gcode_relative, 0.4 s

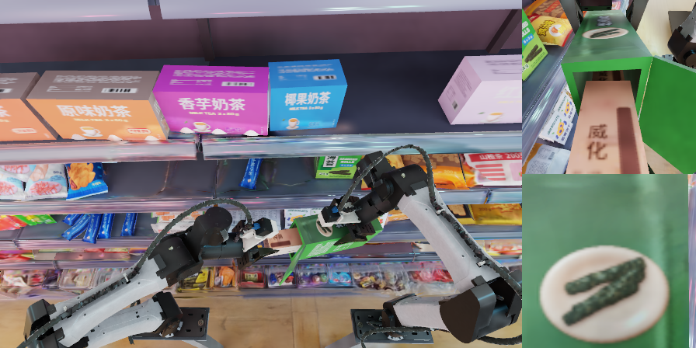R 192 -134 128, -12 60 -79, 96 27 6, 70. L 149 23 142, 23 -86 -45, -97 -23 -5, 36. Camera -123 33 837, 57 2 -82, 1 -100 -2

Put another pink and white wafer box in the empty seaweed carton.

T1 G91 G1 X0.0 Y0.0 Z0.0 A0.0 B0.0 C0.0 S68.7
T2 G91 G1 X2.4 Y-8.3 Z-4.2 A-0.3 B0.2 C0.1 S34.6
